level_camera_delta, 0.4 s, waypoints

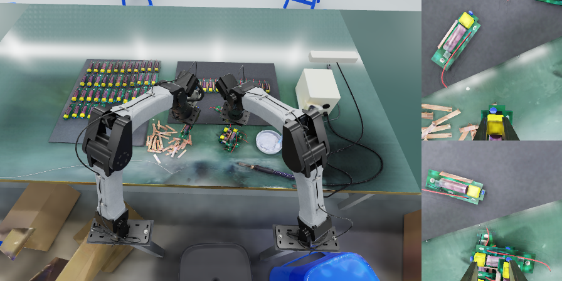R 94 753 550, 3 95 33, 95 8 -30, 31. L -81 745 545, 16 95 28, 90 -2 -44, 14. Camera 836, 0 86 52, 100 0 0

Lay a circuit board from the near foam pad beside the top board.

R498500541512458499499 L500500500500500500486
